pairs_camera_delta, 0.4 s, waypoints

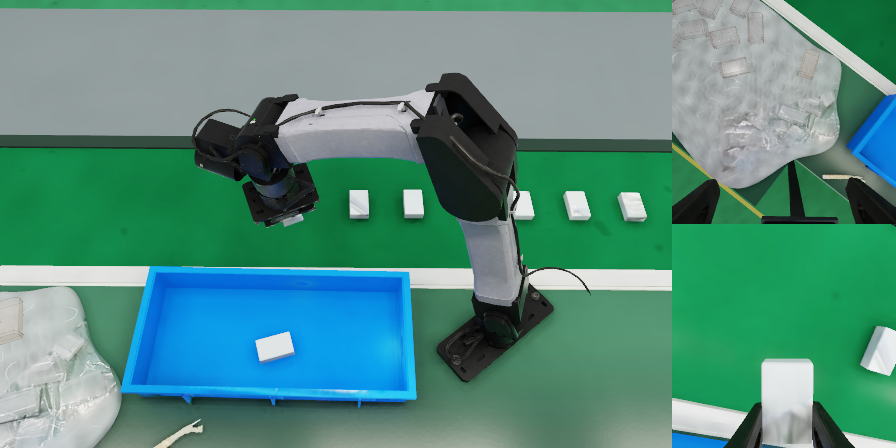R -77 -23 862, 5 27 96, 94 -35 5, 34. L -444 163 493, -27 17 95, 80 -51 32, 92. Camera 800, 0 -53 -85

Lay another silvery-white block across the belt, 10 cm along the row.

R: position x=+15 y=-27 z=+61 rotation rx=+8.7 ry=+1.6 rz=+21.2 grip=-10 | L: position x=+0 y=+0 z=+0
